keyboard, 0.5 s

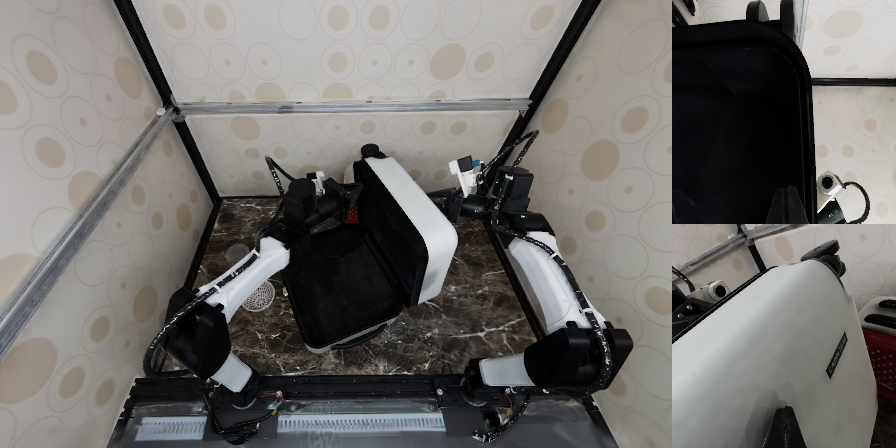R 237 500 510, -82 23 52, 57 36 74, 0. L 58 487 535, 76 1 66, 1 -100 0, 0. Camera 870, 0 76 64, 100 0 0

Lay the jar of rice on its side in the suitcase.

R> d44 f19 w18 e3 L> a82 f48 s48 i2 q4 j15 z29
